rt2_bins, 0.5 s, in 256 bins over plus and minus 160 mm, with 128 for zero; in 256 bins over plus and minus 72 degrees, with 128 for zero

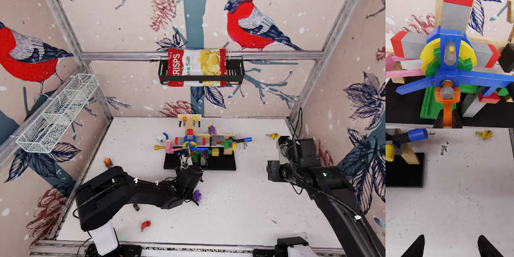R 248 -287 214, 60 0 -80, 0 -100 -1, 58. L 347 31 119, 96 -6 -29, -1 -99 17, 7. Camera -120 -6 802, 70 4 -72, 3 -100 -2

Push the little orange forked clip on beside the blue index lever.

0 128 128 128 128 128 128 94 128 126 120 128 128 128 255
